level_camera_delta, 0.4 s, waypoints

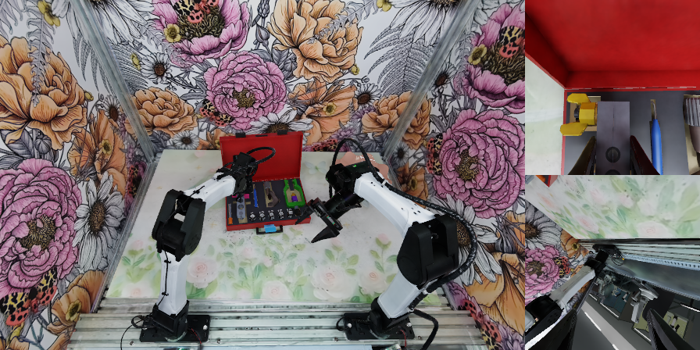R 138 668 355, -72 58 -37, 67 46 -58, 68. L -84 796 616, -3 84 54, 100 -2 8, 30. Camera 881, 1 76 65, 100 -1 0

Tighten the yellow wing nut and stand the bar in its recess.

R500500500500499500499 L498506500500499499470
